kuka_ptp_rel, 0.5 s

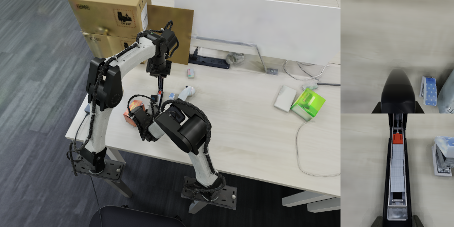R joints 59 115 48 18 43 38, 309 62 14, 83 5 -56, 7 -100 1, 29. L joints -22 124 114 -69 -6 -26, 437 69 124, 22 3 -98, 7 -100 -2, 27. Camera -165 -112 855, 49 11 -86, 21 -98 0

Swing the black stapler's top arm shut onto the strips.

R: PTP_REL {A1 0.00, A2 0.00, A3 0.00, A4 -0.02, A5 0.00, A6 0.07}
R: GRIP(0.0)
L: PTP_REL {A1 -1.19, A2 -2.84, A3 -8.45, A4 2.21, A5 1.80, A6 -1.17}
L: GRIP(25.0)
